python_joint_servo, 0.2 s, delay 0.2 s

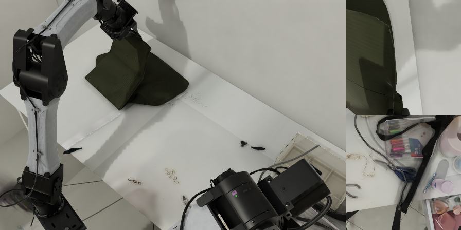R joints -12 77 97 -84 -6 -12, 272 -241 310, 45 1 -89, 2 -100 0, 95. L joints 32 116 110 -53 14 -62, 452 433 202, 55 6 -83, 83 -3 55, 9. Camera -34 -338 985, 39 47 -80, 77 -64 0
right.servo_j([-0.211, 1.336, 1.685, -1.469, -0.103, -0.211])
right.gripper.move(0.095)
left.servo_j([0.554, 2.020, 1.921, -0.933, 0.241, -1.078])
left.gripper.move(0.009)

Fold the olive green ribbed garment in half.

left.servo_j([0.504, 2.306, 1.924, -0.567, 0.312, -1.116])
left.gripper.move(0.000)
